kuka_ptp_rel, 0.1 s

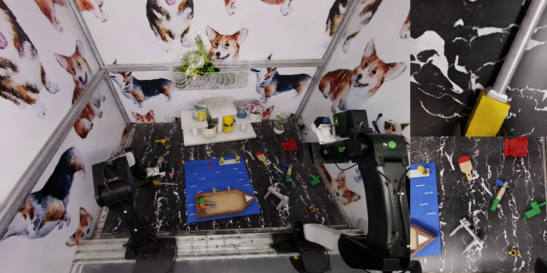R joints -4 66 99 -92 -2 -2, 212 -311 345, 52 0 -85, 0 -100 0, 90. L joints 18 106 60 -46 15 91, 300 356 14, 6 -25 -97, -96 -29 2, 33. Camera -145 74 863, 66 -1 -75, -3 -100 -2

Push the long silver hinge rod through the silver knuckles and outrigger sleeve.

R: GRIP(90.0)
L: PTP_REL {A1 -0.12, A2 0.74, A3 0.98, A4 -1.11, A5 -0.20, A6 3.25}
L: GRIP(32.3)
